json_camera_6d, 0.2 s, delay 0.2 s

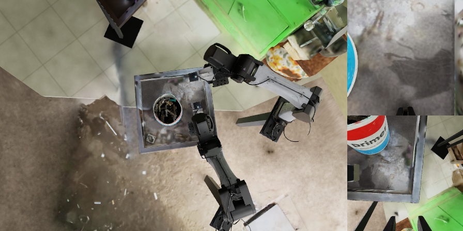R 123 -155 1222, -41 2 91, -22 -97 -7, 26. L 101 8 1413, -14 -46 87, 97 -22 4, 6. Camera 1426, 0 -5 -100
{"right": {"position": [0.123, -0.155, 1.222], "rotation": [-0.884, 0.230, -0.406, -0.218, -0.973, -0.074], "gripper": 0.026}, "left": {"position": [0.101, 0.008, 1.413], "rotation": [-0.177, -0.857, -0.483, 0.974, -0.222, 0.035], "gripper": 0.006}}

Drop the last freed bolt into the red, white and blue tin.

{"right": {"position": [0.121, -0.151, 1.223], "rotation": [-0.870, 0.244, -0.429, -0.241, -0.968, -0.063], "gripper": 0.026}, "left": {"position": [0.108, 0.017, 1.395], "rotation": [-0.184, -0.882, -0.434, 0.977, -0.213, 0.019], "gripper": 0.000}}
